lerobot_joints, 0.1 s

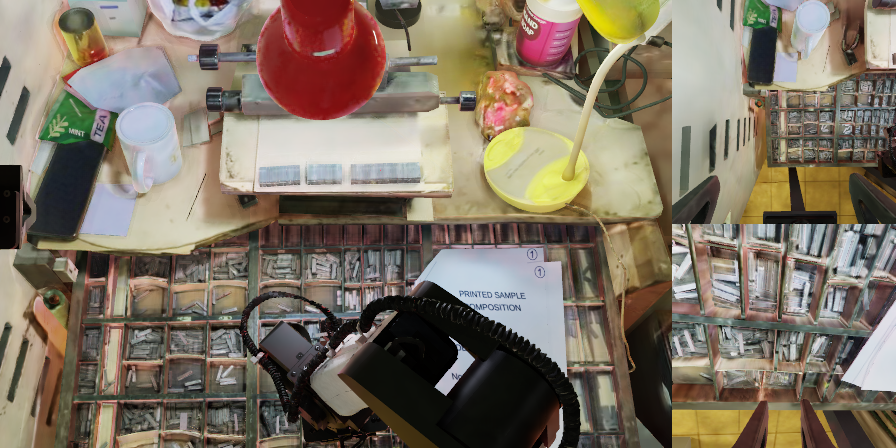R joints 48 109 37 -18 9 41, 180 -68 -79, 11 -10 -99, 12 -99 11, 23. L joints 12 77 98 -85 5 11, 273 271 310, 45 0 -89, 0 -100 0, 94. Camera -36 -48 824, 49 -1 -87, -1 -100 0
{"right_j1.pos": 48.0, "right_j2.pos": 108.9, "right_j3.pos": 37.5, "right_j4.pos": -18.4, "right_j5.pos": 8.5, "right_j6.pos": 40.7, "right_grip.pos": 24, "left_j1.pos": 11.9, "left_j2.pos": 77.3, "left_j3.pos": 98.2, "left_j4.pos": -84.5, "left_j5.pos": 5.2, "left_j6.pos": 10.6, "left_grip.pos": 100}

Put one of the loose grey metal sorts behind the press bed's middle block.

{"right_j1.pos": 50.3, "right_j2.pos": 117.1, "right_j3.pos": 38.9, "right_j4.pos": -8.0, "right_j5.pos": 8.1, "right_j6.pos": 44.4, "right_grip.pos": 23, "left_j1.pos": 11.9, "left_j2.pos": 77.3, "left_j3.pos": 98.2, "left_j4.pos": -84.5, "left_j5.pos": 5.2, "left_j6.pos": 10.6, "left_grip.pos": 100}
